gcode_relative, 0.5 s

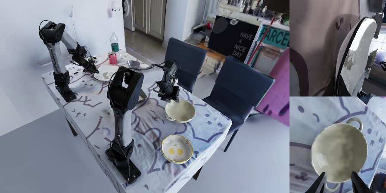R 392 -271 125, 44 -16 -89, 39 -86 34, 44. L 265 372 31, 49 -62 -62, 36 -50 79, 5. Camera -189 -709 791, 48 57 -67, 76 -65 0

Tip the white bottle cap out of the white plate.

T1 G91 G1 X0.0 Y0.0 Z0.0 A0.0 B0.0 C0.0 S43.5
T2 G91 G1 X0.3 Y0.1 Z0.6 A-0.4 B-0.3 C-0.1 S0.0
